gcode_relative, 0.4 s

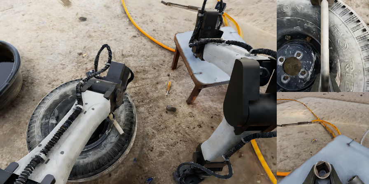R 402 -540 231, 44 -83 -34, -88 -47 1, 21. L 354 -14 134, 50 12 -86, 12 -99 -8, 13. Camera 40 1 668, 47 -25 -85, -48 -88 -1

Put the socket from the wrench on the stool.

T1 G91 G1 X0.0 Y0.3 Z-0.5 A-0.1 B-0.4 C0.0 S40.4
T2 G91 G1 X0.1 Y0.6 Z0.5 A-0.2 B-0.4 C0.0 S32.3
